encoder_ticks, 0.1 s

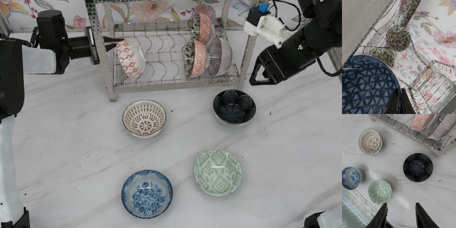R joints 10 86 91 -78 -20 -22, 295 -194 250, 22 38 -90, 59 -78 -19, 40. L joints -2 132 86 26 66 -110, 540 134 134, 36 -92 -15, 63 12 77, 6. Camera -123 -3 708, 58 -1 -81, -1 -100 0
2159,3024,3085,1166,1817,1798,40,2031,3555,3026,2345,2794,791,6

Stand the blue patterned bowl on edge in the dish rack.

2159,3024,3085,1166,1817,1798,40,2037,3559,3007,2365,2809,790,0
